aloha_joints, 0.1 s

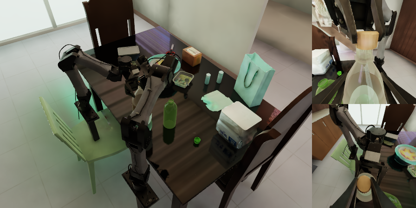R joints 29 91 113 -83 -53 -54, 210 -37 377, -14 85 -51, 99 15 -3, 29. L joints -36 82 49 35 63 -2, 213 -29 291, -17 -99 -1, -99 17 1, 74. Camera -199 -711 1038, 41 56 -72, 80 -60 0
[-0.633, 1.435, 0.849, 0.617, 1.108, -0.036, 0.81, 0.503, 1.581, 1.973, -1.446, -0.930, -0.940, 0.31]

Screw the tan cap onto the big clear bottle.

[-0.632, 1.453, 0.822, 0.525, 1.115, -0.033, 0.69, 0.498, 1.584, 1.948, -1.466, -0.886, -0.939, 0.16]
